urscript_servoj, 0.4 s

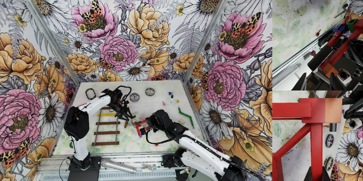R joints 39 54 36 -23 -4 -83, 227 -109 166, 55 52 -65, 59 31 75, 14. L joints -29 112 90 -74 56 -17, 241 14 169, -45 -70 -56, 8 -66 75, 37. Camera -98 -26 885, 63 -1 -77, -3 -100 0
servoj([0.6824, 0.9502, 0.6330, -0.4024, -0.0623, -1.4410]) # right
rq_move(217) # right
servoj([-0.4995, 1.9568, 1.5632, -1.2998, 0.9702, -0.2924]) # left
rq_move(155) # left

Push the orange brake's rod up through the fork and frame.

rq_move(255) # right
servoj([-0.4345, 1.9938, 1.7783, -1.4932, 0.8400, -0.0588]) # left
rq_move(153) # left
